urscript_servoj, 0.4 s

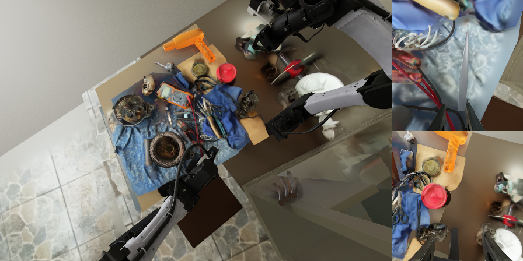R joints 12 77 87 -75 3 -1, 287 -344 248, 42 5 -90, 21 -98 4, 56. L joints -80 95 45 -6 -4 -10, 81 27 21, 18 -53 -83, -93 -36 3, 22. Camera 83 76 780, 16 -12 -98, -60 -80 0
servoj([0.2113, 1.3372, 1.5107, -1.3109, 0.0475, -0.0163]) # right
rq_move(99) # right
servoj([-1.3928, 1.6645, 0.7847, -0.1115, -0.0779, -0.1765]) # left
rq_move(194) # left

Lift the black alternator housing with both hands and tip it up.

servoj([0.5133, 1.3091, 1.3811, -1.2043, 0.2124, 0.1610]) # right
rq_move(102) # right
servoj([-1.3417, 1.5733, 0.9575, -0.3601, -0.0646, -0.3669]) # left
rq_move(187) # left
